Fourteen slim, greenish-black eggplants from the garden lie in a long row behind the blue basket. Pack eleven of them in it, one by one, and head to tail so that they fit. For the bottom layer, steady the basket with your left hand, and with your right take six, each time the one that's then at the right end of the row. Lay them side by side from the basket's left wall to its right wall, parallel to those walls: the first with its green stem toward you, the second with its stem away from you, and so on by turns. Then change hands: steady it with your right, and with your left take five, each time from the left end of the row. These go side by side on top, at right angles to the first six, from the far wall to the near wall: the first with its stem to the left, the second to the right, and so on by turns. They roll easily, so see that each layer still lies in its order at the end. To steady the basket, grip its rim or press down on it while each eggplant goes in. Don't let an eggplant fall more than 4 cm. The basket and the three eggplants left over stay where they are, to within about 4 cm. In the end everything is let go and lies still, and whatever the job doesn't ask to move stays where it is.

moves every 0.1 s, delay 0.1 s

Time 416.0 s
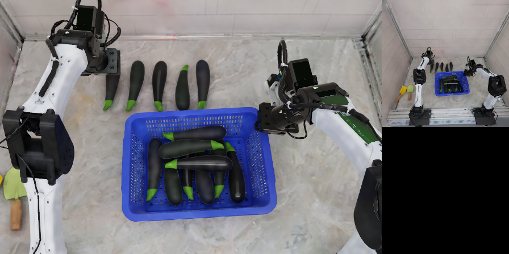C564 R544697346463591519407463495013 L439699394498591541400499497061

hold
L501510502
L500519504
L500537506
L500556504
L500559501497501500500
L500551500
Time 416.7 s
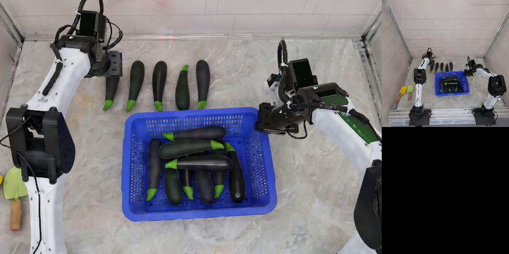C564 R544697346463591519407463495013 L439709396498591541400499497061

L500528501
L500511502
L500505501501501500495
L499506498499501500495
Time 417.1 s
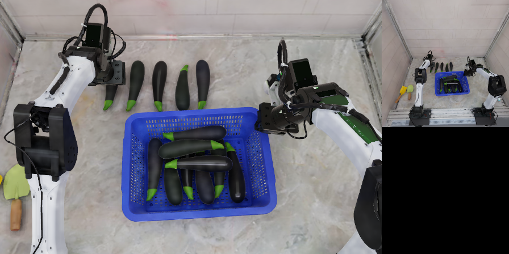C564 R544697346463591519407463495013 L439715396498591541400499497061

L499507496498501500490
L499507496498501500490
L500506496498501500490
L500504497499501500490
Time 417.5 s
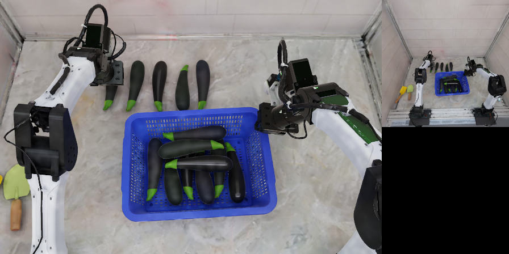C564 R544697346463591519407463495013 L439716396498591541400499497046

L500502499499500500490
L500501499500500500490
L500501499499500500490
L500501499499500500490
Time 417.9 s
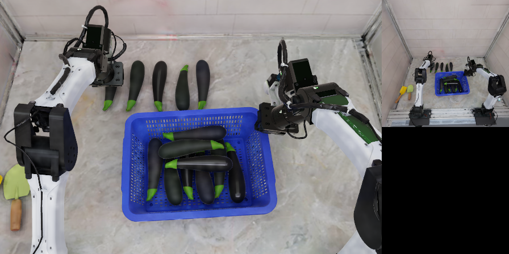C564 R544697346463591519407463495013 L439716396498591541400499497039

L500500499499500500490
L500500499500500500495
L500500499500500500495
L500492499499500500495
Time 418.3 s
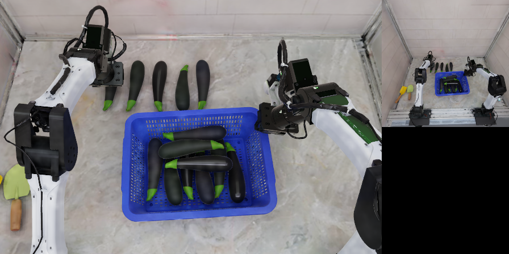C564 R544697346463591519407463495013 L439716396498591541400499497039

L500483499500500500505
L499461498
L500439500
L494431489502483499500
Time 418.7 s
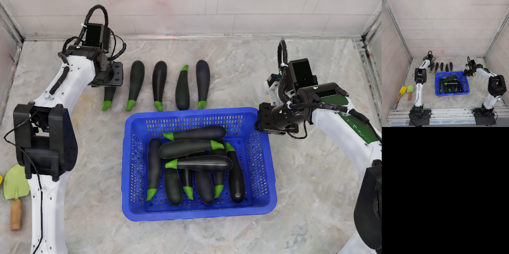C564 R544697346463591519407463495013 L439711395498592538400499497039

L488435474503466499500
L480455456500450499500
L478464451501441499500
L477470453504436500500
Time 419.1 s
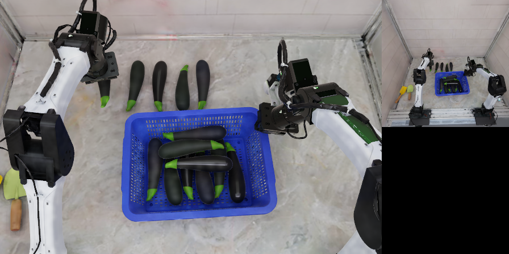C564 R544697346463591519407463495013 L435700386485593533407498464039

L474478453504434501500
L472485451504432501500
L471488449504432502500
L472503448504433503500
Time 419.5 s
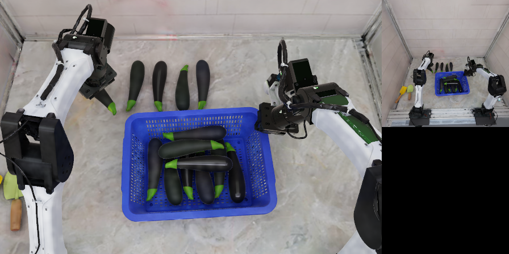C564 R544697346463591519407463495013 L431700375471593520438497421039

L473515448504434504500
L479529460504450504500
L484535474505465504500
L487529489506479504500
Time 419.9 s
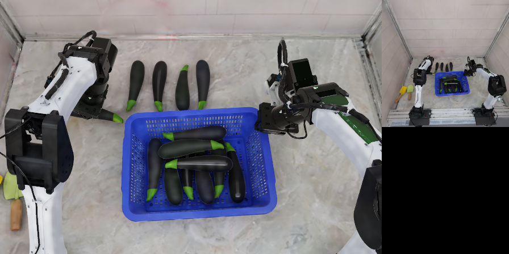C564 R544697346463591519407463495013 L427711359463593498491494401039

L489521500507487504500
L491509504506492504500
L491504502503495504500
L491502499501496504500
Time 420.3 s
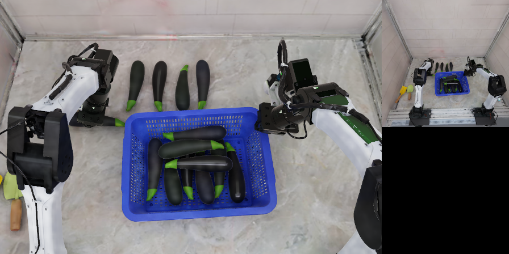C564 R544697346463591519407463495013 L426716360463593500499500400039

L491502497500496503500
L491502496499497503500
L491502495499497504500
L492502495498497503526
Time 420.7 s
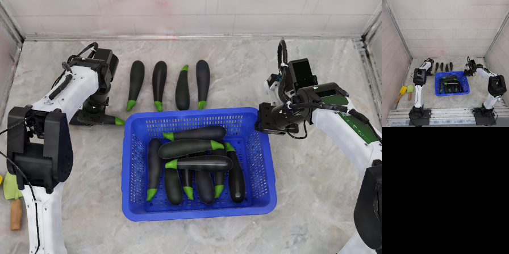C564 R544697346463591519407463495013 L426716360462593501500501400039

L494502495498498503526
L496501496498499501516
L498498497
L500497497
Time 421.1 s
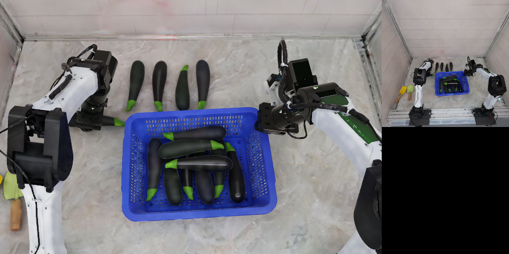C564 R544697346463591519407463495013 L424717359460592499502500400064

L501497498
L501491499500502500500
L501485500500503500500
L501472501501506500500
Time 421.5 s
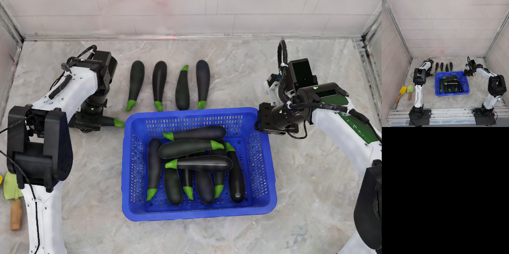C564 R544697346463591519407463495013 L424717358460592498502498400064

L501460502502508500500
L502452506503523500500
L502445509505537499500
L503455510505555499500
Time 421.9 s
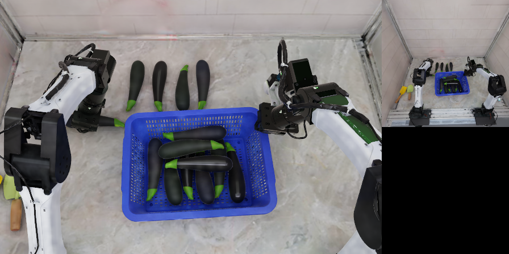C564 R544697346463591519407463495013 L423710356460592500488495401064

L504468513505567499500
L505481519505575499500
L508486526507580498500
L511484530508583497500
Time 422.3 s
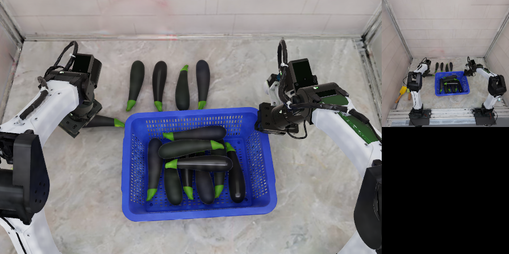C564 R544697346463591519407463495013 L421707352469593518432492427064

L514480531510585497500
L516477531512586496500
L518477527512587496500
L519477523512587496500
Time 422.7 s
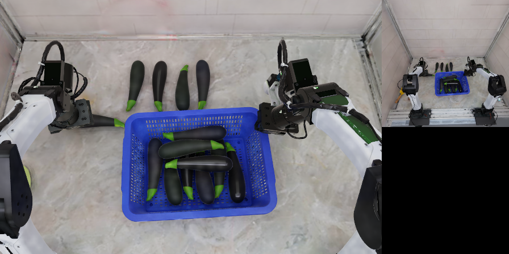C564 R544697346463591519407463495013 L420707355495595530400497492064

L520477520512588496500
L520479519511588495500
L520486513509588495500
L520491503506585494500
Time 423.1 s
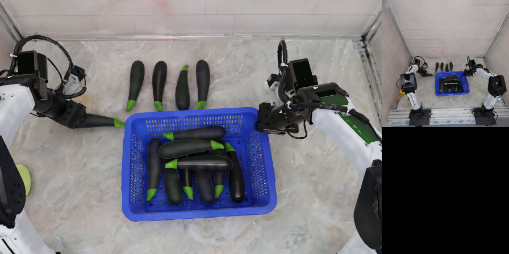C564 R544697346463591519407463495013 L420704360521594526423499564064

L519491497505582494500
L518489495504567493500
L517489492504553492500
L516489491503534492500
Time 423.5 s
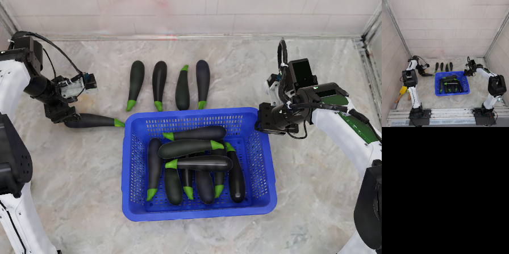C564 R544697346463591519407463495013 L422704362532594508474500597064

L514490494503521492500
L512491499504512493500
L512491504505507493500
L511492507505505493500
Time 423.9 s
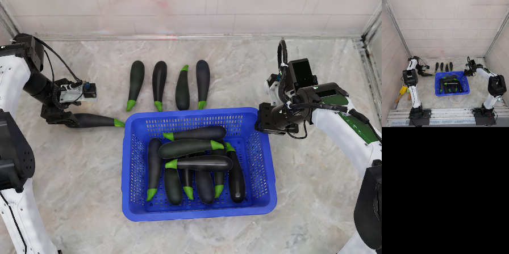C564 R544697346463591519407463495013 L423703358534594499494503600064

L511492508505503493500
L510493507504502494500
L508495505503501496500
L505498504502501497500
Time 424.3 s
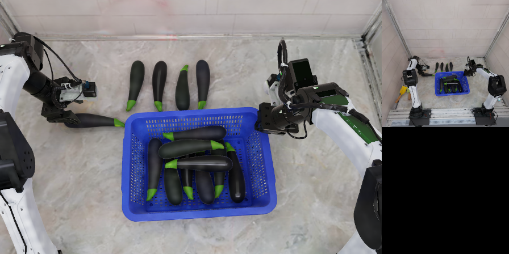C564 R544697346463591519407463495013 L425702359539592501497500600064

L503499503
L501499502
hold
hold
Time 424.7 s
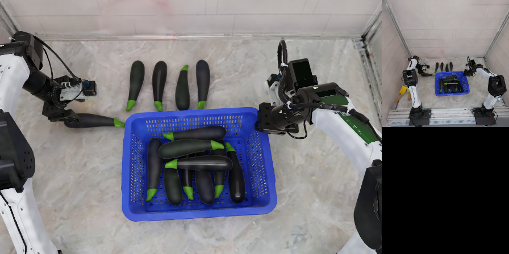C564 R544697346463591519407463495013 L425701360541591502498499600064

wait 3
L502509501500499501500
L505517500500497501500
L505532499499497501500
L506543498499497500500
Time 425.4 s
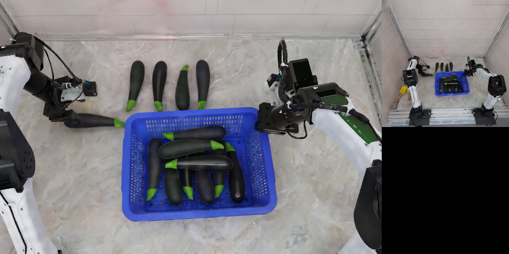C564 R544697346463591519407463495013 L426706359541591502497499600064

L504537502
L502532503
L501520503
L501510502
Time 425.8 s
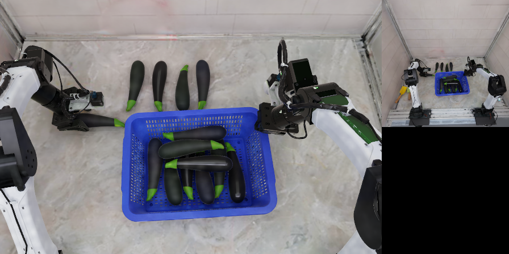C564 R544697346463591519407463495013 L427715360541591503496498600064

L501505500500498501495
L502504498498498501495
L502504496498498500490
L502504495497499500490
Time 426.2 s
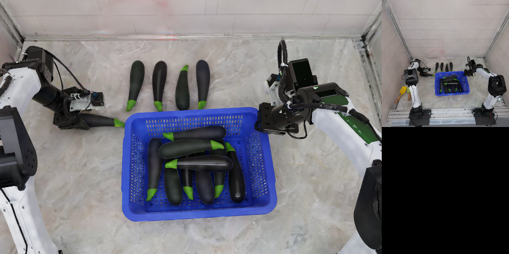C564 R544697346463591519407463495013 L427716361540591505496497600056

L501504495498499500490
L501502497498499500490
L500502497499499500490
L500500499500500501490
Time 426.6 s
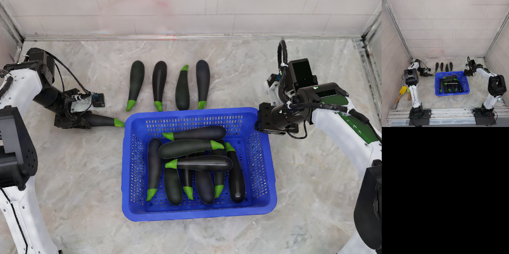C564 R544697346463591519407463495013 L427717360540591504495498600042

L500500500500500501490
L500499500500500501490
L500499500500500501490
L499499500500500501495
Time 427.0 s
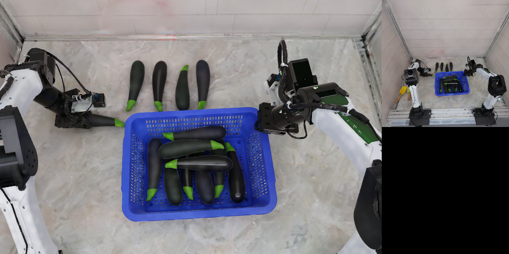C564 R544697346463591519407463495013 L427717360540591504494499600039

L499499500500500501495
L499491499500500500495
L499483499500500500505
L499462499
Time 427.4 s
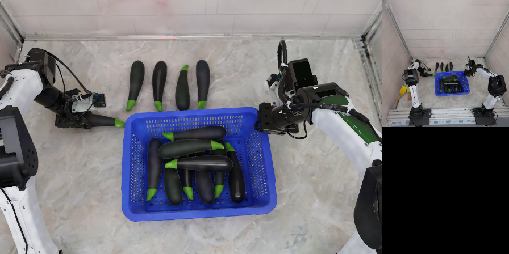C564 R544697346463591519407463495013 L427717360540591503494499600039

L499441500
L499419502
L500405499503500500500
L507400490508500500500
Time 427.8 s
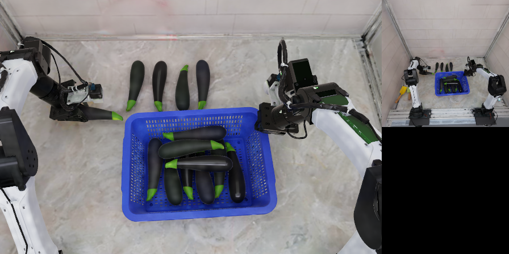C564 R544697346463591519407463495013 L427701362540592504495499600039

L514402481512500499500
L535423464506500498500
L553442457500500498500
L567466451493500497500
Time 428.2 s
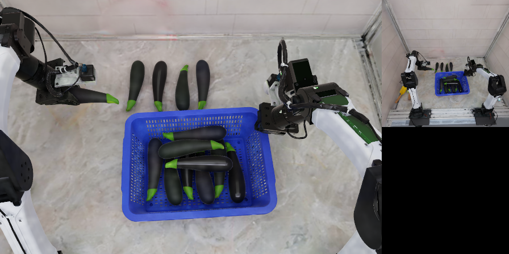C564 R544697346463591519407463495013 L432678357538592512495489599039

L571481452489499498500
L567487453492496498500
L563486455497494499500
L562486457502494499500
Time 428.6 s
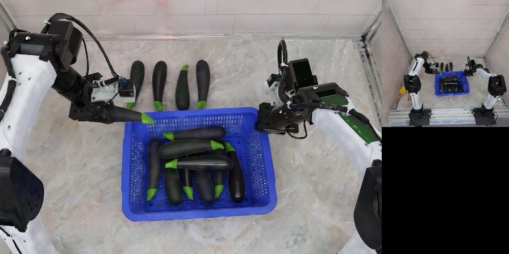C564 R544697346463591519407463495013 L459675338539592496500504600039

L564484463506493498500
L565490467507493497500
L565496469506492497500
L564505472505492497500
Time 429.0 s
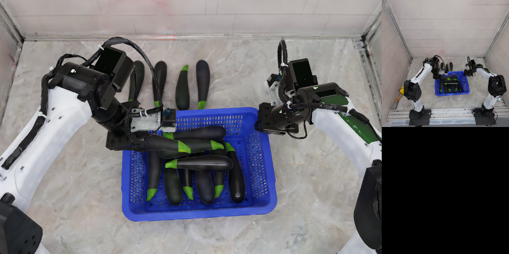C564 R544697346463591519407463495013 L481675321537593496501504600039

L564511474505492496500
L554523483506492495500
L546532490507492495500
L530528503508492494500
